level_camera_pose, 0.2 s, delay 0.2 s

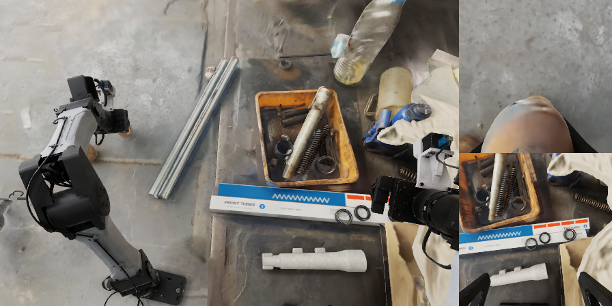R 325 519 152, 9 89 45, 98 0 -20, 95. L -347 756 450, -2 90 43, 100 -1 6, 55. Camera 820, 0 91 42, 100 0 0
R581630288509589545598500480095 L413689362498590543600499506055

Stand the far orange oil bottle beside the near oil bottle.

L413692364499588548600499504042
